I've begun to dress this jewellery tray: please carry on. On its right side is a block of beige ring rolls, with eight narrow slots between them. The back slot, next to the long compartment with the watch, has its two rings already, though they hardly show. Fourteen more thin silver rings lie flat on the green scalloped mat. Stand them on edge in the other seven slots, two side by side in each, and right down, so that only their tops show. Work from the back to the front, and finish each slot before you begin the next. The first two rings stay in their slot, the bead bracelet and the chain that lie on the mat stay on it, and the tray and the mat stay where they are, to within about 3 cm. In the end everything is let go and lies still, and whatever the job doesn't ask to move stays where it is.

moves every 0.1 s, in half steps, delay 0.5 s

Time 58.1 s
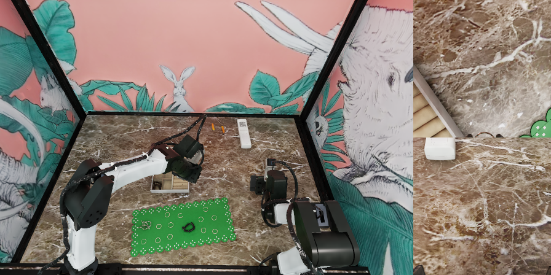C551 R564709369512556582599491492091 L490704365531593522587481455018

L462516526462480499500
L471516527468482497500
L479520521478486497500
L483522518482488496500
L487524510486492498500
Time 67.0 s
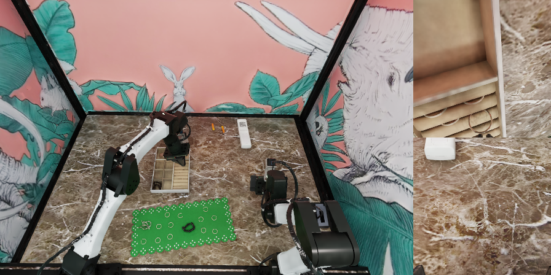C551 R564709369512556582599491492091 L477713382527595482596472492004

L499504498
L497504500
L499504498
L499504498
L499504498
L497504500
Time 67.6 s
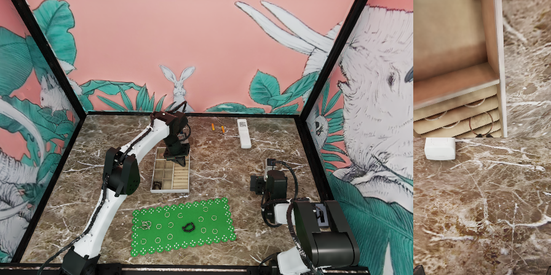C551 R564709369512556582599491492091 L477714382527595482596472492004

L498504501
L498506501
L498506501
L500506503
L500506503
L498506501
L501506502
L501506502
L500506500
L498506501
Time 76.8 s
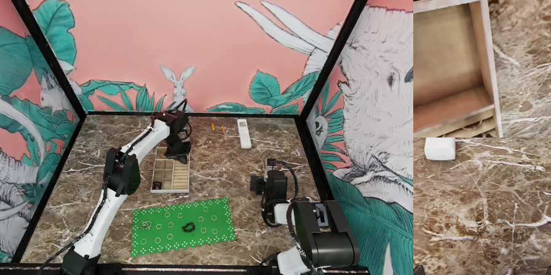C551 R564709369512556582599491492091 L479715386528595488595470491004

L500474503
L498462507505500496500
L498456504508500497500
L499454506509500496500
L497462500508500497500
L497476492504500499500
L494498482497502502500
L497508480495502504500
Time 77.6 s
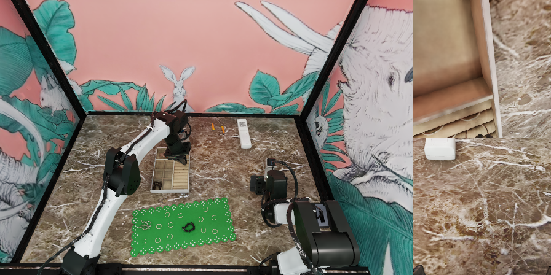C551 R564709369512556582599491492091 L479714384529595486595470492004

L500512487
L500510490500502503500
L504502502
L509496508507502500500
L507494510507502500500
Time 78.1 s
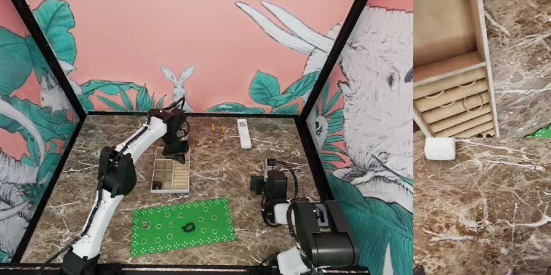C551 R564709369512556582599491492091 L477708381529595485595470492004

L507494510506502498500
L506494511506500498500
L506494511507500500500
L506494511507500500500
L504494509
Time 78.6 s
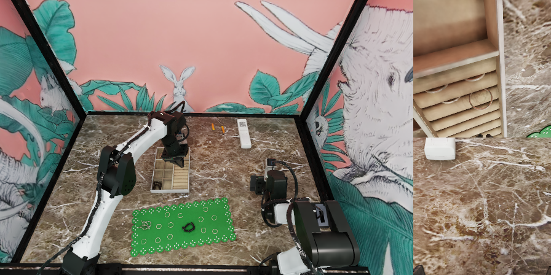C551 R564709369512556582599491492091 L476711378527594481596471493004

L503494508
L500496507
L498496507
L498498504
L498498504
hold
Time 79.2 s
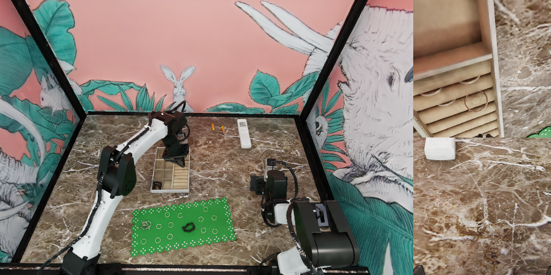C551 R564709369512556582599491492091 L477711379528594482595471492004

hold
hold
hold
hold
L499510496496502501500
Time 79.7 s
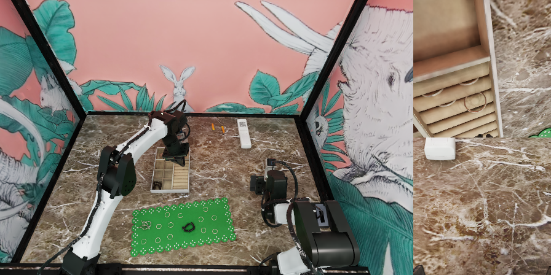C551 R564709369512556582599491492091 L477710380527595484595471491004

L498518491494502502500
L498528491492502503500
L496540488491500504500
L497542490489500506500
L496546491488500504500
L496546491488502504500
L497546490488502504500
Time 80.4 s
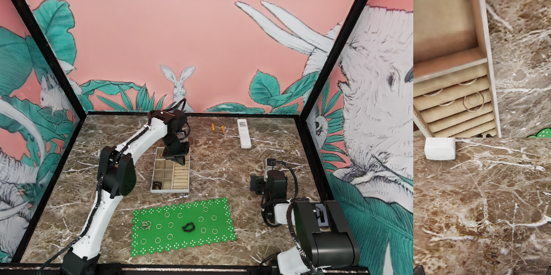C551 R564709369512556582599491492091 L477709380528595485595471491004

L497546490488500504500
L496548488488500504500
L496548488488500504500
L496548488488500504500
L496544488489500506500
L497534490491500504500
L498516494
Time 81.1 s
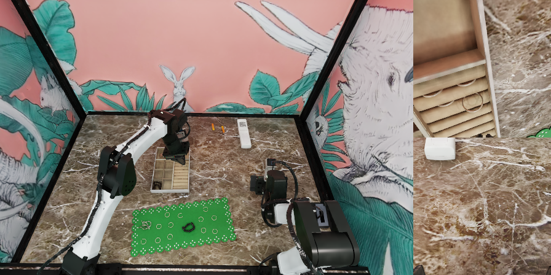C551 R564709369512556582599491492091 L478709381528595486595471491004

L499504496
L500496497
L500496497
L500496497
L500496497
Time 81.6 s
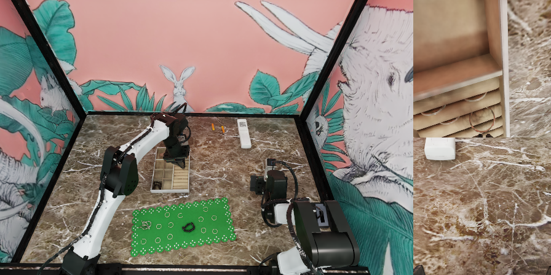C551 R564709369512556582599491492091 L477715380526595481596473492004

L500496497
L502494499
L500494500
L500494500
L501496502
L501496502
L501496502
L501484502503500498525
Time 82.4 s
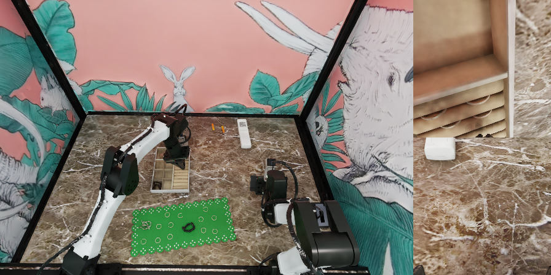C551 R564709369512556582599491492091 L477715379525595480596473492004

L501472502505500496525
L507460502512510486514
L515448503519520478500
L518434497526538465500
L522426496536550455500
L516428478543562444500
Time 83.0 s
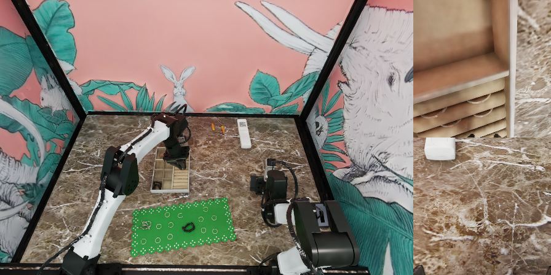C551 R564709369512556582599491492091 L477715379525595480596473493028

L514432469551570438500
L506438465557572434500
L505440466565574430500
L504446462571574428500
L503448458577572429500
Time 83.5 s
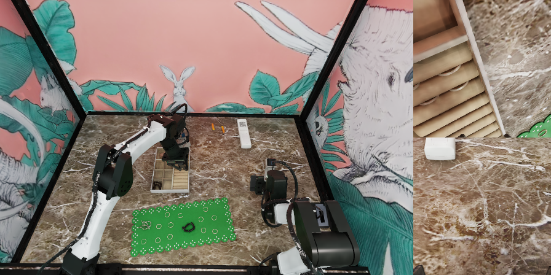C551 R564709369512556582599491492091 L478711374534592480589462476028

L503452455583570427500
L503454455588568428500
L500458454591564428500
L499460453592562430500
L498468454586554435500
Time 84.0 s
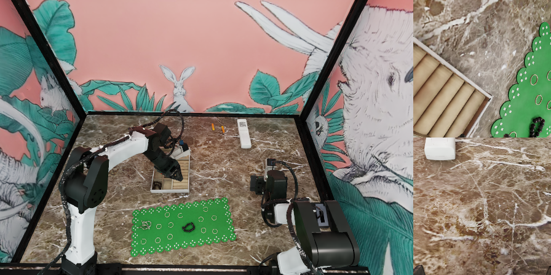C551 R564709369512556582599491492091 L475705358558579481550447432028

L496474455582548440500
L495482461567538449500
L496488465556530458500
L497492477540520467500
L498498484529514475500
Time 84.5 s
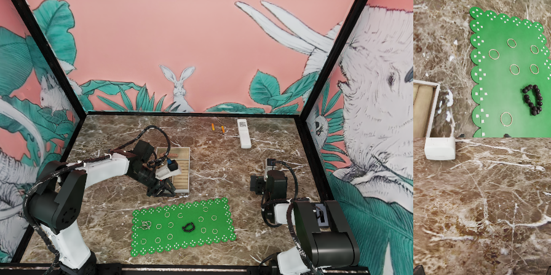C551 R564709369512556582599491492091 L473703345576563484508467406028

L500500493517508482500
L499502498507504487500
L510510497519492483500
L520518493531480479500
L524516495527484482500
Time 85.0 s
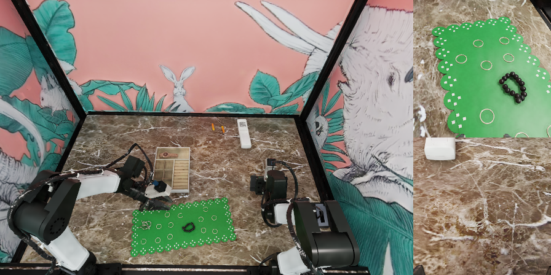C551 R564709369512556582599491492091 L471705334585550483485492401028

L531490521528490484500
L529472551527494487500
L518478539520496490500
L509486528515496493500
L508490524512496496500
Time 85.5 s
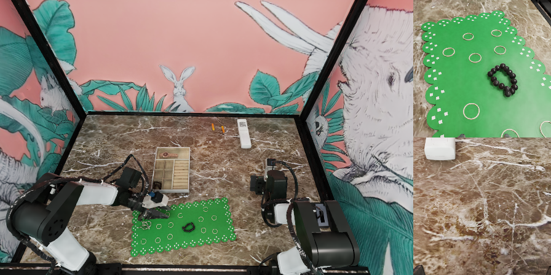C551 R564709369512556582599491492091 L470712328587547487487496401028

L507490522512498496500
L505492519510498497500
L505494516509498498500
L504496512506498498500
L503498508
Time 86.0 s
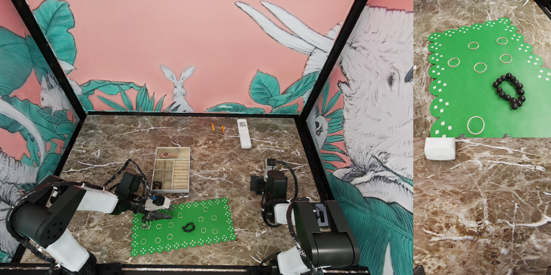C551 R564709369512556582599491492091 L473710330590543492490504401028

L501500504
hold
hold
hold
L506508498498504501500
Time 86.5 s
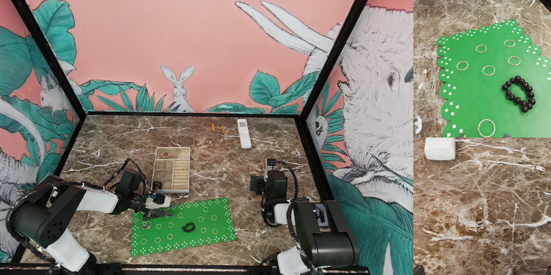C551 R564709369512556582599491492091 L473709332590542495491508401028

L510514497496506501500
L516520498492508503500
L520522493492508503500
L518524491492508503500
L516526491492508503500
L511526494492506503500
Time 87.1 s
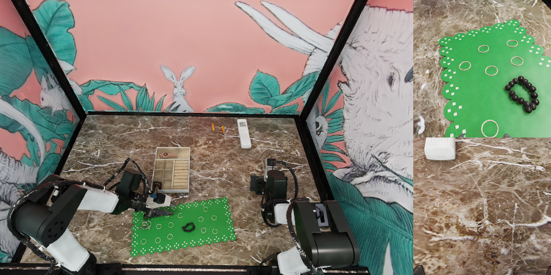C551 R564709369512556582599491492091 L474709333590542495491508401028

L510522497492506503500
L508520494494504502500
L504518492494504502500
L503516490494504502500
L502512493
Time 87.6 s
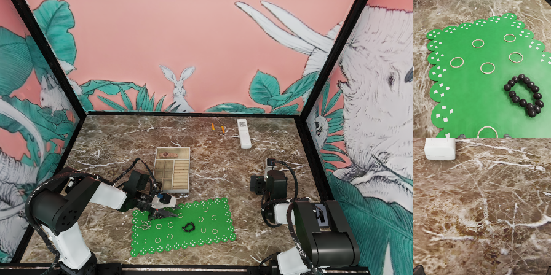C551 R564709369512556582599491492091 L477715332589544489487502401028

L501508494
L500504493
L500502493
L498502491
L498502491
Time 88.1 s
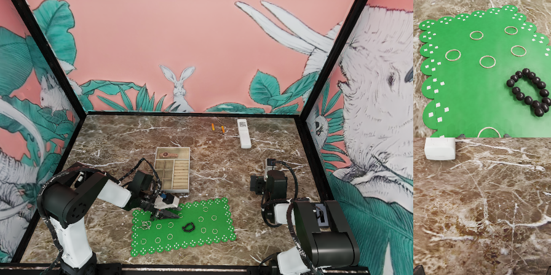C551 R564709369512556582599491492091 L479719333588545486485498401028

L498502491
L498502491
L498502491
L500502493
L500502493
L500502493
L500502493
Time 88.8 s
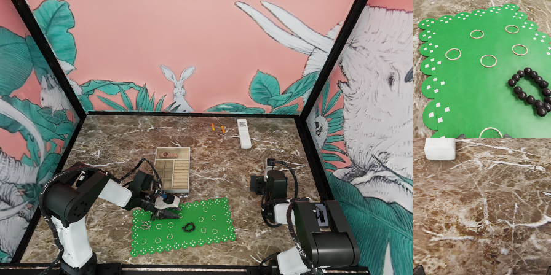C551 R564709369512556582599491492091 L479719333588545486485499401028

L500502493
L499502496
L499502496
hold
hold
hold
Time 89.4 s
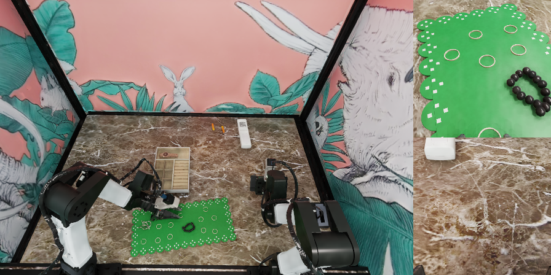C551 R564709369512556582599491492091 L479719332588545486484499401028

L499492498501498502500
L499484498504498499500
L493476508506496498500
L488466517510492497500
L491468522512492496500
L496470521512494496500
L499484516509496498500
L504492509506498498500
L506496505504500499500
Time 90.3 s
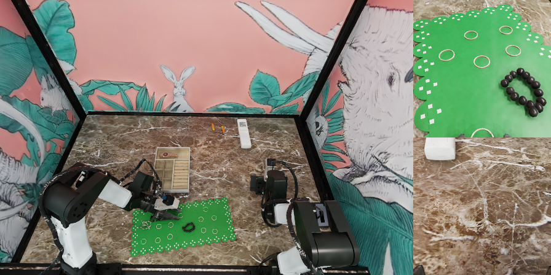C551 R564709369512556582599491492091 L478719331588545484484497401028

L508500504
L506504505503500500500
L508508507
L506506511503500500500
L505506514
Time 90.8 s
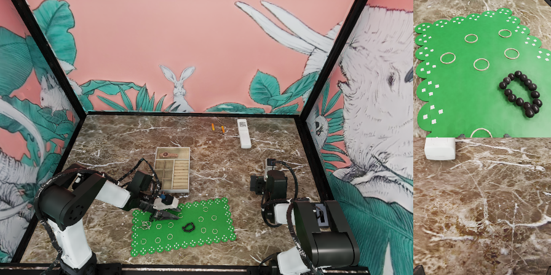C551 R564709369512556582599491492091 L478717331588545485484498401028

L504506512
L501506512
L500506513505496504500
L500506513505496504500
L500506513505496504500
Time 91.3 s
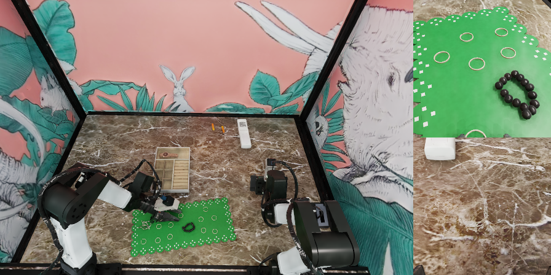C551 R564709369512556582599491492091 L479719330588544483483496402028

L500506513505496504500
L501506512505496504500
L500504510505496504500
L498504511504496505500
L499504508
L498504507
L498504507
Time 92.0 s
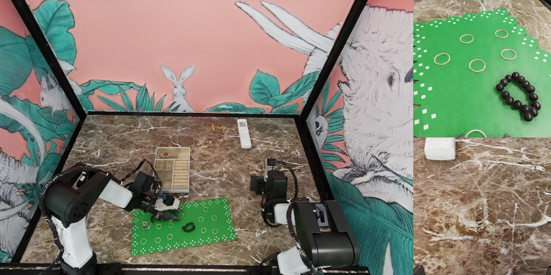C551 R564709369512556582599491492091 L479719330588544482482496402028

L496504505
L496504505
L497502502
hold
hold
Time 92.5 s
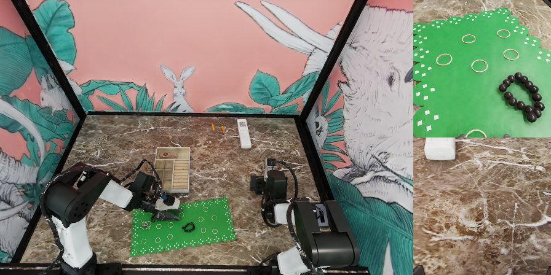C551 R564709369512556582599491492091 L479719331588544483483497402028

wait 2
L499500496
L499490496502502499500
L499482496505502496500
L495474514508498494500
L492466526510494490500
L494466522509496488500
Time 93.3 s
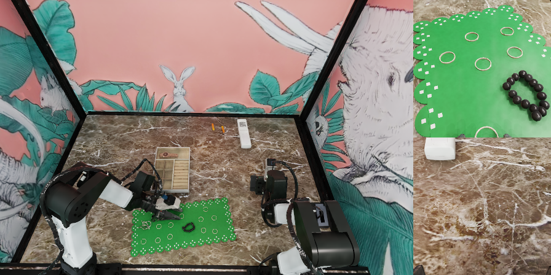C551 R564709369512556582599491492091 L479719331588545484483498401028

L499466516507500487500
L510470497503508485500
L516476488502512486500
L519480485499512486500
L521486481497514487500
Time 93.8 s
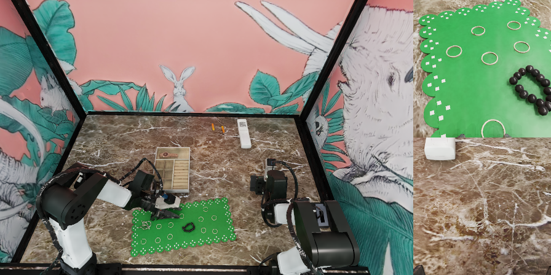C551 R564709369512556582599491492091 L478719334586549489487500401028

L521490484497512487500
L519494483496512488500
L515498486496512488500
L512500486494510489500
L511500484493510490500
L508500484494508492500
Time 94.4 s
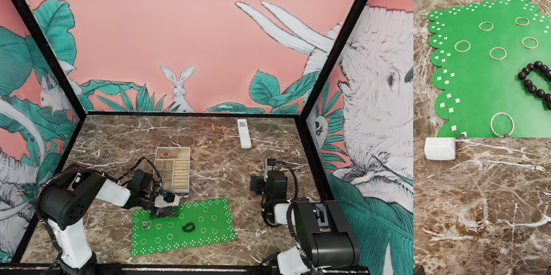C551 R564709369512556582599491492091 L478719335586550490489500401028

L508500484494508492500
L508500484494508492500
L508500484494508492500
L505500484495508494500
L503500485496506495500
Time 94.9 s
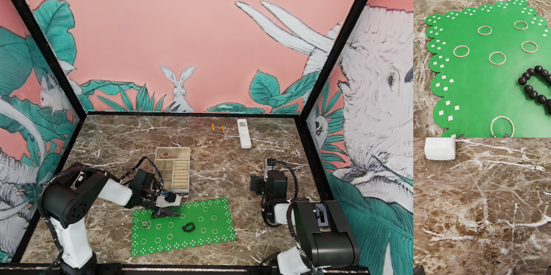C551 R564709369512556582599491492091 L479719335587549489487500401028

L502500486496504498500
L500500490
L498500491
L496500495
L498500497
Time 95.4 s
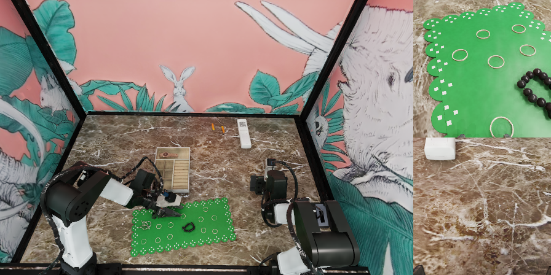C551 R564709369512556582599491492091 L480719334588546487485500401028

L498500497
L498500497
hold
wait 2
L498492501503500498500
L498482501506500498500
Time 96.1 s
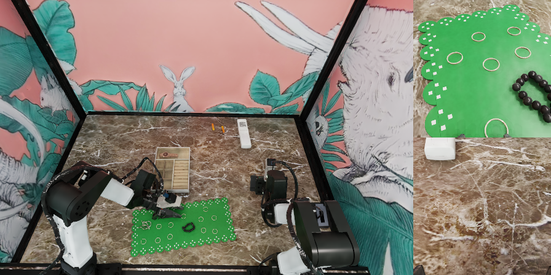C551 R564709369512556582599491492091 L480719333588546485484499401028

L488474514509494496500
L478466527512488496500
L483466531514488495500
L494468535515492493500
L509472528515498493500
L516478521514500495500
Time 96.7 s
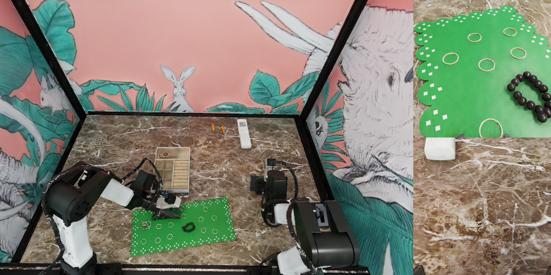C551 R564709369512556582599491492091 L480719332588545484483498402028

L519482518512502496500
L518486517511502494500
L519490518509502496500
L517496519508502497500
L516498521508500497500
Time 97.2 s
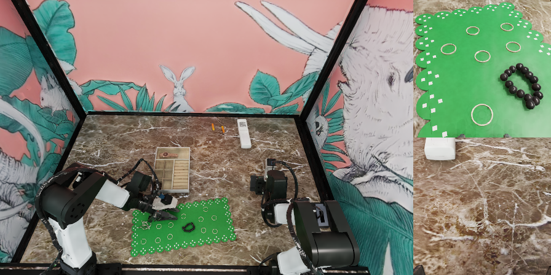C551 R564709369512556582599491492091 L476719331588546486486495401028

L513502520507500500500
L510502520507498500500
L509502521508498501500
L507502520508498501500
L507502520507498502500
L507502520507498502500
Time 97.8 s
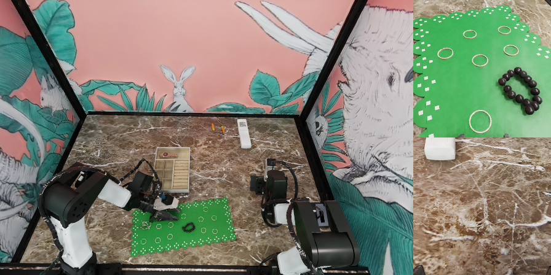C551 R564709369512556582599491492091 L478719331588544484484495401028

L507502520507496502500
L505502519508496504500
L502502516507496502500
L502502516507496502500
L501502514504496502500
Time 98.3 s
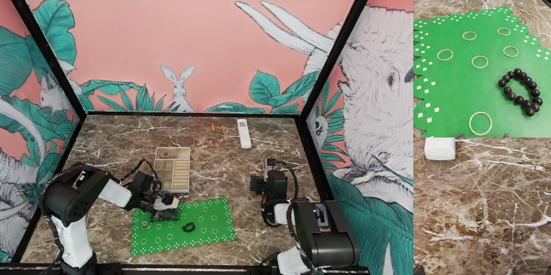C551 R564709369512556582599491492091 L478719331588544483483495402028

L500502510
L499502508
hold
hold
hold
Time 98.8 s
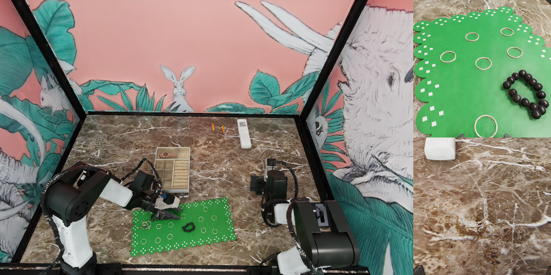C551 R564709369512556582599491492091 L479719332588544484483497401028

hold
L499498498
hold
L499484498
L499472498
L503452518505482496500
L507430535508466491500
L495404529514450479500
L487378523521442469500
L482376506528444464500
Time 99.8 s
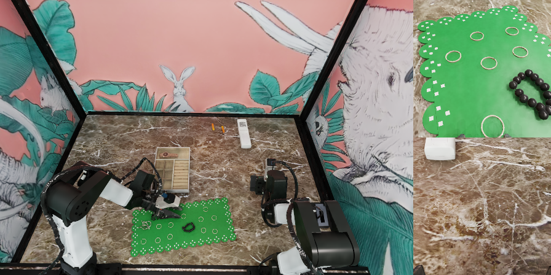C551 R564709369512556582599491492091 L479719333588545485484498401028

L484380502532448463500
L492406496532462466500
L498428491528474471500
L506456485519492478500
L513476477513504485500
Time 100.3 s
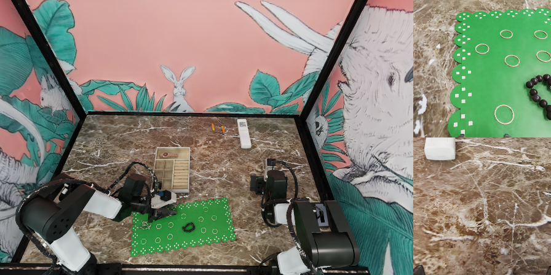C551 R564709369512556582599491492091 L474714335587548512514499401028

L523484485509512488500
L532490489506516491500
L534478495509516488500
L537468502511516484500
L532456503514514482500
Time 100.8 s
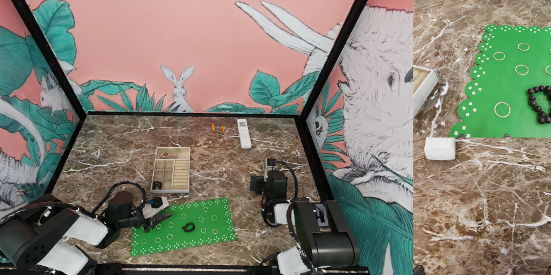C551 R564709369512556582599491492091 L469709332583542536537505407028

L530452503514514482500
L526450501517514482500
L524450499517514482500
L524450499515514483500
L523450497515514483500
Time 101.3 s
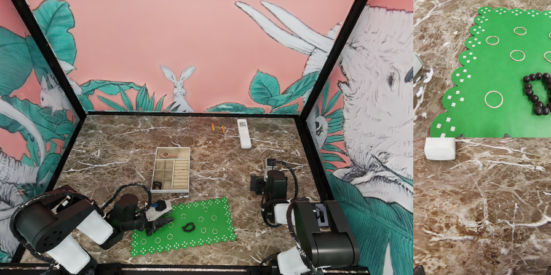C551 R564709369512556582599491492091 L471716330582548532536501407028

L523454497515514483500
L519460495512512486500
L514474495507510490500
L506484495504506495500
L503494498
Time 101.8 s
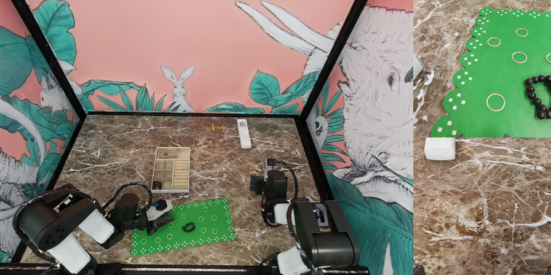C551 R564709369512556582599491492091 L471715331582547533536501407028

hold
L499504498
L498506501
L498506501
L498506501
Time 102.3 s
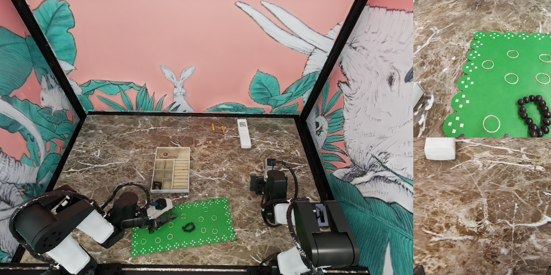C551 R564709369512556582599491492091 L474709330587539530531504405028

L498504501
L497506500
L497506500
L497504500
L497504500
L506512501497500502500
L515518503495504504500
L524524505494504505500
L525526506494506505500
L521530501494504505500
L518532501492504506500
L514532499492504506500
L512526503495502504500
L507526502494502505500
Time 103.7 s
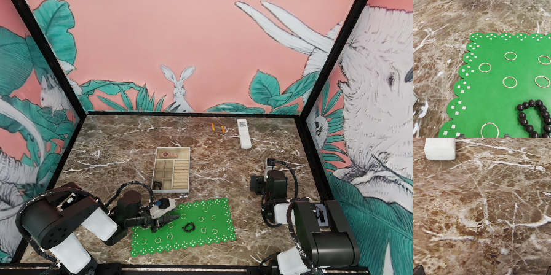C551 R564709369512556582599491492091 L477711331588540527529503404029

L504526499494502505500
L503518500
L500520497
L498516494
L499508496
